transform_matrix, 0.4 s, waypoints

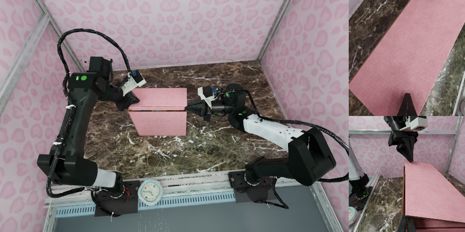R 245 -32 252, 11 99 -7, 99 -12 -1, 2. L 285 169 275, 25 -57 -78, -90 -43 2, 0. Camera -164 39 869, 52 -2 -85, -8 -100 -3
right matrix: 0.022 0.993 0.114 0.245 0.066 -0.116 0.991 -0.032 0.998 -0.014 -0.068 0.252; gripper: 0.002
left matrix: 0.346 -0.903 0.254 0.285 -0.698 -0.428 -0.575 0.169 0.628 0.022 -0.778 0.275; gripper: 0.000

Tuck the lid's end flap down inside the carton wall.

right matrix: -0.042 0.993 0.106 0.245 0.183 -0.097 0.978 -0.032 0.982 0.061 -0.177 0.248; gripper: 0.000
left matrix: 0.315 -0.903 0.291 0.290 -0.687 -0.429 -0.586 0.169 0.654 -0.015 -0.756 0.270
